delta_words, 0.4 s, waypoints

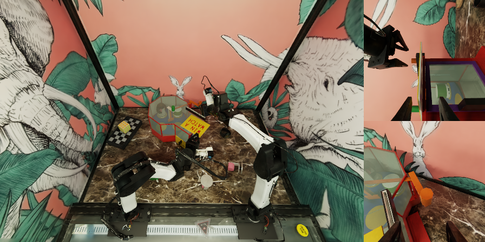R 141 618 643, -34 50 80, 92 0 39, 54. L 87 684 460, 36 2 93, -1 100 -1, 32. Camera 874, 1 76 65, 100 -1 0

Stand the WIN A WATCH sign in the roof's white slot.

R right 0 tipaway 0 open 1 L right 13 up 5 away 19 tipaway 0 open 1
